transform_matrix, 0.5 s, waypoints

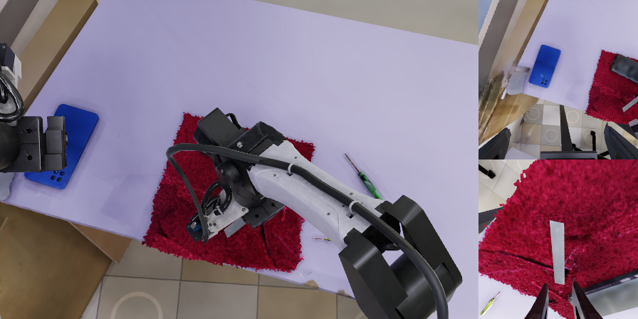R 253 -22 55, 0 1 -100, 82 57 1, 22. L 280 274 300, 46 -1 -89, -1 -100 0, 92. Camera -6 2 946, 36 -1 -93, -2 -100 0
right matrix: -0.569 0.822 0.003 0.253 0.822 0.569 0.007 -0.022 0.004 0.007 -1.000 0.055; gripper: 0.022
left matrix: 0.887 -0.012 0.461 0.280 -0.011 -1.000 -0.006 0.274 0.461 0.000 -0.887 0.300; gripper: 0.092

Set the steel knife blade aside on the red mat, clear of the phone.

right matrix: -0.587 0.809 -0.017 0.249 0.809 0.587 -0.020 -0.021 -0.006 -0.025 -1.000 0.047; gripper: 0.021
left matrix: 0.887 -0.013 0.462 0.280 -0.011 -1.000 -0.006 0.274 0.462 0.000 -0.887 0.300
